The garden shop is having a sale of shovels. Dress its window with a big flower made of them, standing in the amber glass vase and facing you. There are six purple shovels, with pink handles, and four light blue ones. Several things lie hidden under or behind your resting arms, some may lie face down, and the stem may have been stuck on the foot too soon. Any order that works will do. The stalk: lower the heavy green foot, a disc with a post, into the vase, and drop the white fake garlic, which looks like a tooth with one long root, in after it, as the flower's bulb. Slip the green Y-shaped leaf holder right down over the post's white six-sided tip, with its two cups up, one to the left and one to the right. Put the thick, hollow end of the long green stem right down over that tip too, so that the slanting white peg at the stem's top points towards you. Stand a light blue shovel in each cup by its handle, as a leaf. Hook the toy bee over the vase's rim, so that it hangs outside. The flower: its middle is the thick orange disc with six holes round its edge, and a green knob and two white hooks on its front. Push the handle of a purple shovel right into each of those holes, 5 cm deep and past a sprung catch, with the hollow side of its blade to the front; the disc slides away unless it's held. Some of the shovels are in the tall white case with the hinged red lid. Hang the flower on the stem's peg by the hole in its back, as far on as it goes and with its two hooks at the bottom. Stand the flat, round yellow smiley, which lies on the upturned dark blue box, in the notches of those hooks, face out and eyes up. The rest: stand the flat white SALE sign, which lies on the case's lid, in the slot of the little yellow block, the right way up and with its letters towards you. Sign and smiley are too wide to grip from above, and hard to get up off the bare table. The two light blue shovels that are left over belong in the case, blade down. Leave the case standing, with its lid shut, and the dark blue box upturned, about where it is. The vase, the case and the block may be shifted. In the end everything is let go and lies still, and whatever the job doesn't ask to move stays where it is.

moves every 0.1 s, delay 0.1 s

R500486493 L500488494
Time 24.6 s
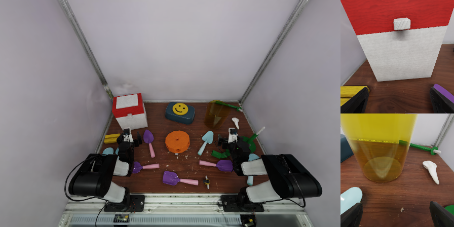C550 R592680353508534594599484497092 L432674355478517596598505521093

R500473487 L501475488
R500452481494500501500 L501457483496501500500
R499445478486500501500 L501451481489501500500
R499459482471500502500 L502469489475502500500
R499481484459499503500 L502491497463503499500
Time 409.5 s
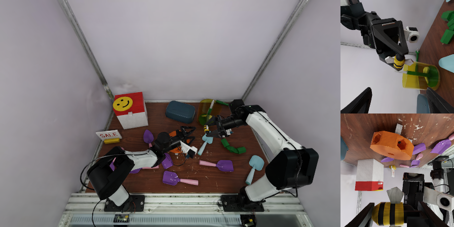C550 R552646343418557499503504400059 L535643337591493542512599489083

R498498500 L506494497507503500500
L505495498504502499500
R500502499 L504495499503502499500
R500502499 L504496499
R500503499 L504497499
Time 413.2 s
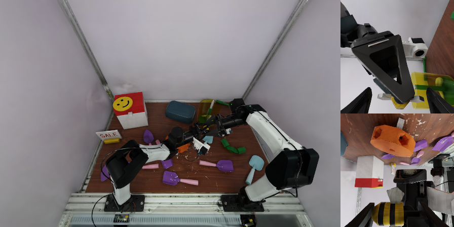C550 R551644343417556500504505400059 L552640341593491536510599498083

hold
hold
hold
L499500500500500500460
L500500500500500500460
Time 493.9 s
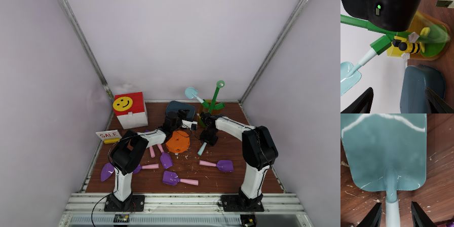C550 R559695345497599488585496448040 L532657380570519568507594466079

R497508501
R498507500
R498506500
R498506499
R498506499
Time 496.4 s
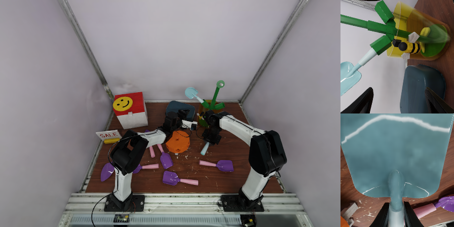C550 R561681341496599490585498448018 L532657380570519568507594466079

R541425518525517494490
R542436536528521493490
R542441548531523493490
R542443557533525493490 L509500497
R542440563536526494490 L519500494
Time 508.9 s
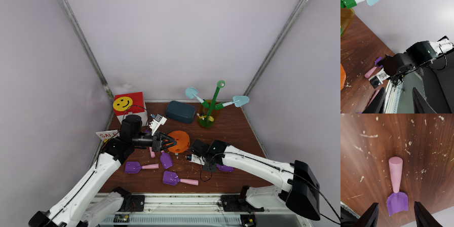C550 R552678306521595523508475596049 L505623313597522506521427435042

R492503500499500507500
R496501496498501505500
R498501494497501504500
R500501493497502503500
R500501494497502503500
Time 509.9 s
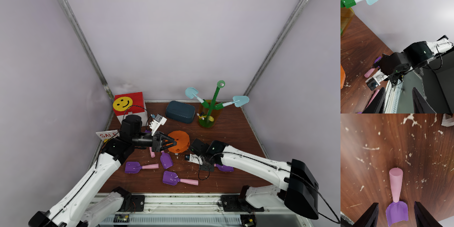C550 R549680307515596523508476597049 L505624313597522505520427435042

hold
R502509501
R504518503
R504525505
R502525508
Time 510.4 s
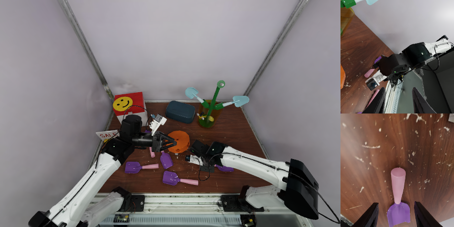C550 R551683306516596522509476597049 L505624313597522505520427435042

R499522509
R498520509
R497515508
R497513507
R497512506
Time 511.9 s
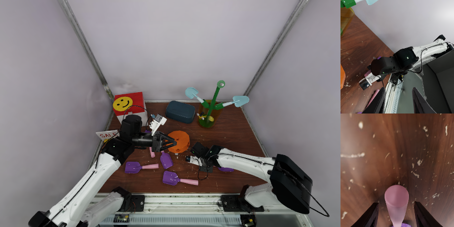C550 R552695309515596523510475596049 L505624313597522505520427435042

hold
hold
R500500500499500500460
R500500500499500500460
R500499500500500500472
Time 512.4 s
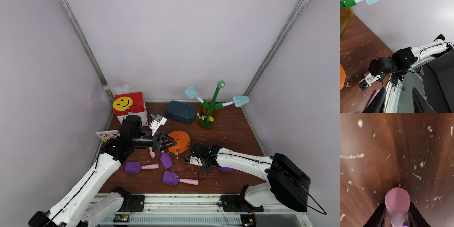C550 R552696309515596523509476597026 L505624313597522505520427435042

R500499500500500500478
R500499500500500500478
R500499500500500500478
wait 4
R499485500500501501490
R499471500500502502490
R496458502503508509490
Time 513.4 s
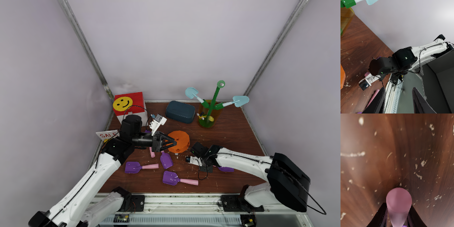C550 R552695309516596522508477597023 L505624313597522505520427435042

R495449503506514516490
R495452501506520523490
R494457500505523526490
R490461501505524529490
R487463502505524531490
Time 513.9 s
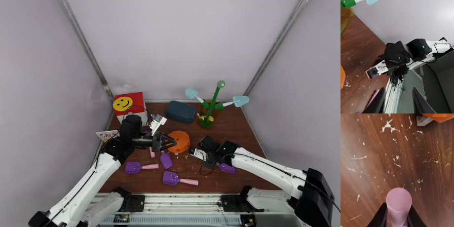C550 R550678311498596527531475592023 L505624313597522505520427435042

R485463503504523532490
R483464505504523534490
R481465508504522535490
R479465509504521536490
R477461512504519538490
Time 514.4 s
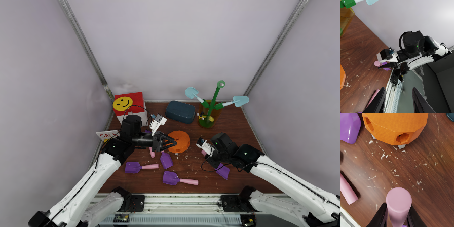C550 R547664312472589536562488577023 L505624313597522505520427435042

R475458514505518539490
R473454517505517541490
R472451517505515542490
R472448519504513543490
R472444519505511544490
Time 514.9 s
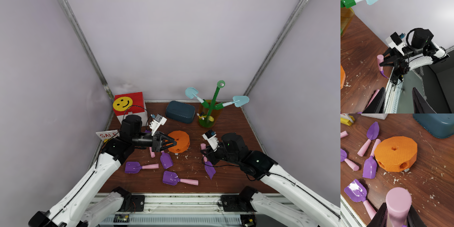C550 R542652315448571547577516562023 L505624313597522505520427435042

R471441519505509546490
R472438517505506547490
R473435515505503547490
R474431514506501548490
R476431509506498548490
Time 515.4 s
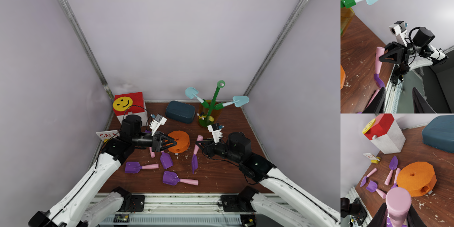C550 R535641320429546553570549552023 L505624313597522505520427435042

R478433506506495548490
R482436500505492547490
R485436495506489546490
R490441489507489541490
R495445485508489536490
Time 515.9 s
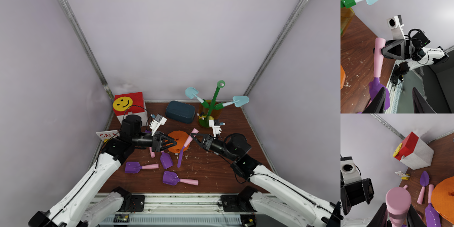C550 R527628324413506550534580550023 L505624313597522505520427435042

R500453485509492527490
R502460487509495519490
R504468489508497513490
R504476491507498509490
R503482493506499507490
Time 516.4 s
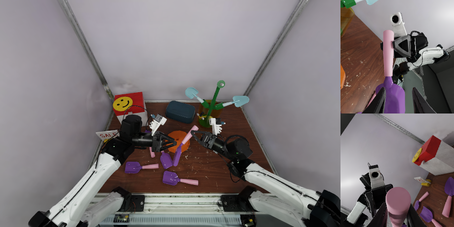C550 R526620323411485544512584553023 L505624313597522505520427435042

R503484493505499506490
R503487495504500505490
R503491497504500503490
R502493498503500502490
R501496498
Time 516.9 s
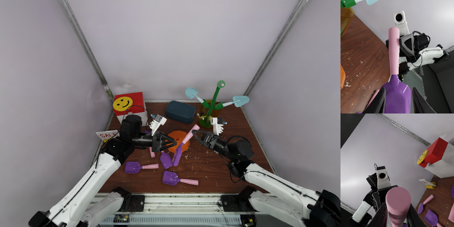C550 R527617322412480543508582556023 L505624313597522505520427435042

R500498499
hold
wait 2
L505501504
L511502507501499500500
L518503508
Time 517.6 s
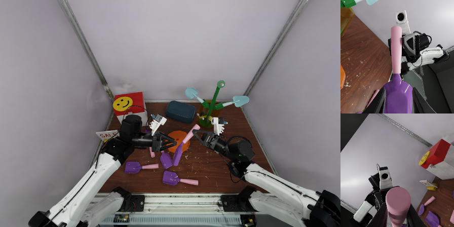C550 R527616321412478542507581558023 L505624313597522505520427435042

L523505509
L523506509
L521505509
L518503509500497500500
L513502509500497500500
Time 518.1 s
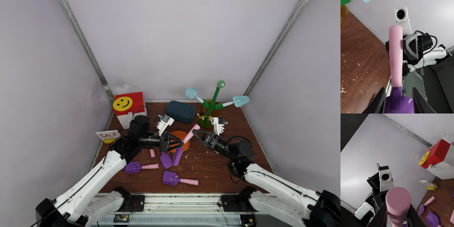C550 R527616321412478542507581558023 L513625313597523504520428434042

L511501508
L510501507
L511501505
L512502506
L512502506
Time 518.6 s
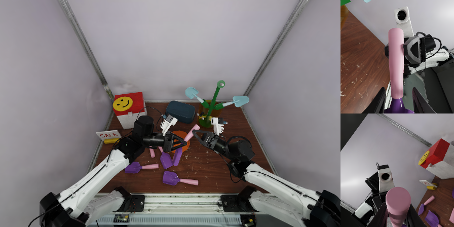C550 R527616321412478542507582557023 L517626314597523505520428434042

L510501506
L507500505
L504499505
L504499505
L503499504
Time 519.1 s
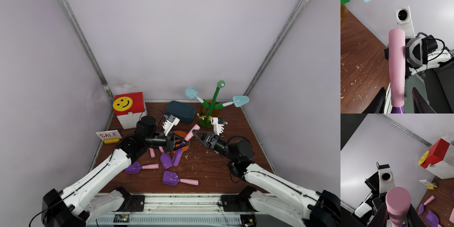C550 R527616321412478542507582557023 L519627315597523505521428434042

L503500504
L503500503
L502499502
L501499501
hold
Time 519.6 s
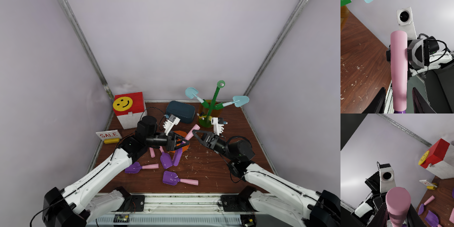C550 R527616321412478542507582557023 L520627316597523506522427435042

hold
L500499500500500500460
L500499500500500500460
L500499500500500500481
L500499500500500500483
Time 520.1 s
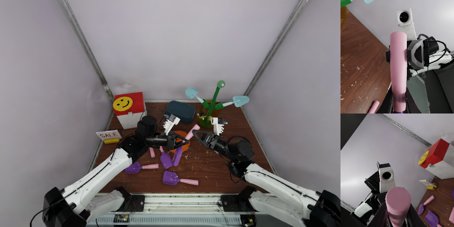C550 R527616321412479542508582557023 L520627316597523506521427435018

L500499500500500500483
L500499500500500500483
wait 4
R500499499500500500522
R500499500500500500522
R501499500500500500518
hold
hold
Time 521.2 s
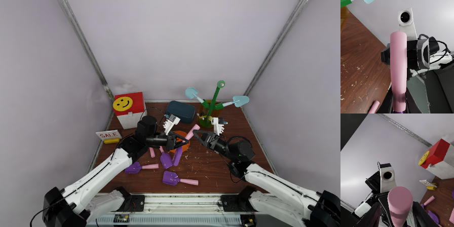C550 R527616321412478542507581557044 L520627316597523506522428435018

hold
R510504494
R521507489
R533513485501502498510
R538522485501503496510
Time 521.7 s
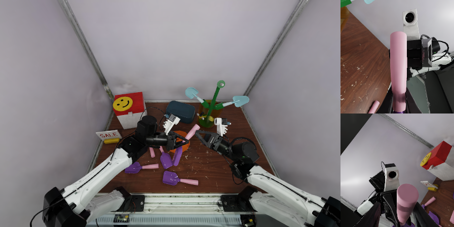C550 R530614319412476542507580560044 L520627316597523506522427435018

R531526493505506490506 L490506504499495502490
R523526500509510486500 L480512507497490504490
R517526507514513480500 L462524513495481509490
R517528511517517477500 L448535517492474513490
R518529515518519475500 L442547518489470516490
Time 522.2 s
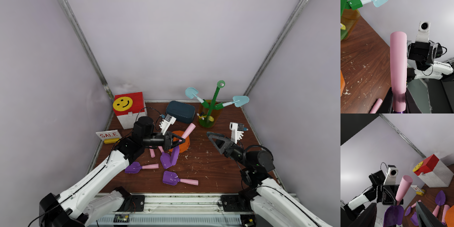C550 R544615315416476549523566571053 L513628318595527516531427439018

R519530516519519473500 L441555518487469518490
R520531518519520472500 L441561518484469519490
R520530518519520471500 L441562518483469520490
R519531518518520470500 L440561516483469520490
R521529519518520470500 L440560514484469520490
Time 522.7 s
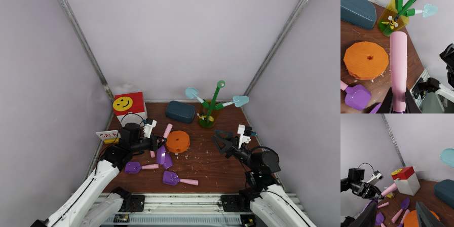C550 R551619318423483562555531577053 L491644326575548544564430468018

R522528520518520469500 L439559513484469520490
R523527520517519469500 L439557512484469521490
R522526520517519467500 L439555513483469521490
R522524519517518467500 L439555513483470522490
R522523520516517466500 L438555513483470523490
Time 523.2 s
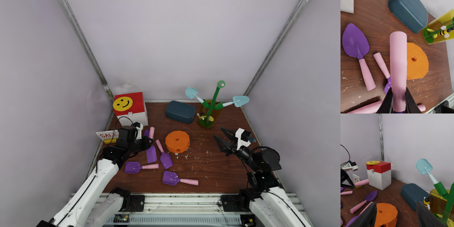C550 R557626323434491574575488565053 L470661332542571556583445507018

R523521520516517465500 L437551513484470524490
R523521521515516464500 L438548515485470525490
R523520521514516464500 L438544517487470526490
R523518522513515463500 L443536520490472525490
R523516522512514462500 L446529524494474525490
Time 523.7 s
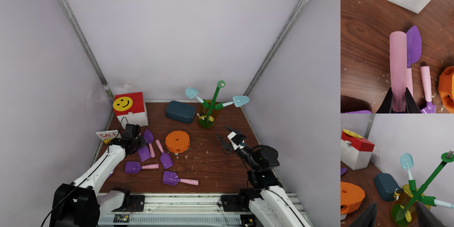C550 R564633330446499584571445544053 L450681337501590544586476545018

R524515523512513462500 L454523523498478522490
R524517523511513461500 L459519521499481520490
R524519523509512461500 L470510512501487514490
R523517523509511460500 L478503506502491510490
R524516524508510459500 L485498501502494506490
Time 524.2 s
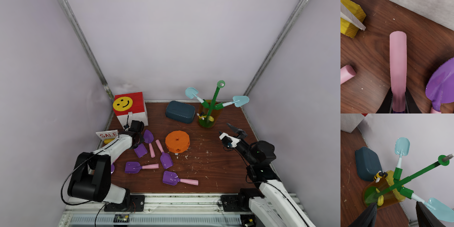C550 R571639338460507591542413526053 L438690344474589536578497562018

R524516524507509459500 L488499498501495505490
R523517524506508459500 L489500497500496504490
R523517524506507459500 L490500497499497504490
R520514521505506464500 L492501497499497503490
R518508518506505469500 L494501496
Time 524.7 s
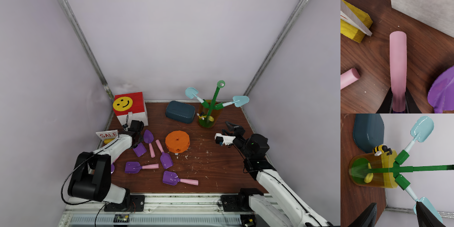C550 R578649346473520594498402520053 L436689345470588537576499565018

R513500513506504479500 L497502496
R509496509505503488500 L498502497
R506495505504502494500 L500502497
R505494504503502497500 L500502497
R504496504502502498500 L500502497
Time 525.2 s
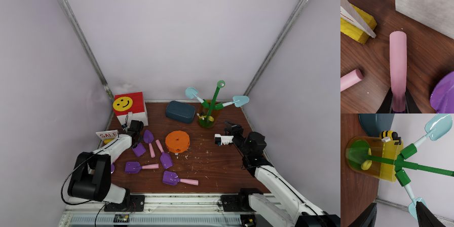C550 R581651350479521595477404516053 L435689345468587537575500566018

R504496504 L500502498
R503497503 L501502498
R502498502 L501502499
hold
hold
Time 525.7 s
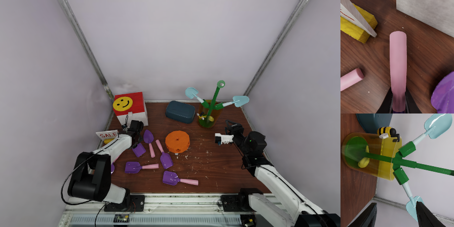C550 R582650350481520596476404515053 L434689344468587536575500566018

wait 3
L500508499
L501513499
L500514500
L501513502501501500490
L501509504503501500490
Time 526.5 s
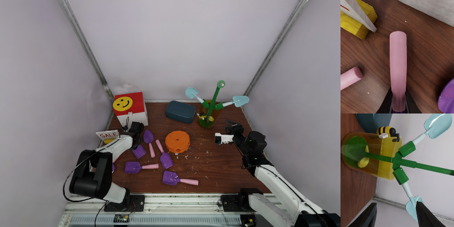C550 R582650351481520596476404515053 L434693343467588534575502566018

L501508505503501500490
L501508504503501501490
L501505505
L501505504
L500505504
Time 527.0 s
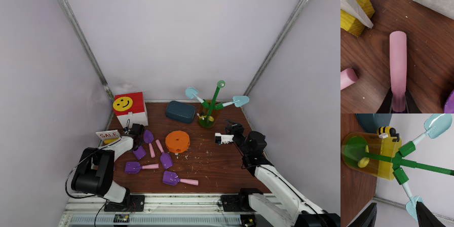C550 R582650351481520596476404515053 L434696343467588535575502566018

L499504504
L499503503
L499501503
L500501503
L500501503
L500501503
L500501503
L499501502
